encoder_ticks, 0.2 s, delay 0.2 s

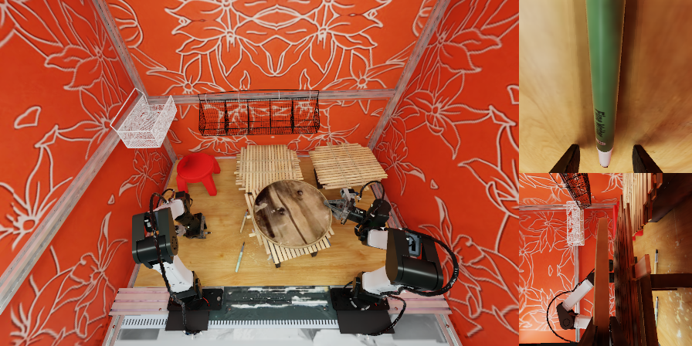R joints -14 83 21 60 -77 89, 298 -209 189, 45 89 0, -2 1 -100, 9. L joints 13 98 52 -45 16 -82, 267 318 14, 4 -27 -96, 100 9 2, 44. Camera -159 35 909, 66 2 -75, 0 -100 -3
1887,2990,2285,2733,1168,3059,9,2192,3158,2637,1532,2224,1115,44

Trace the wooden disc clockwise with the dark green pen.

1878,3020,2282,2768,1149,3053,0,2193,3176,2642,1532,2227,1116,0
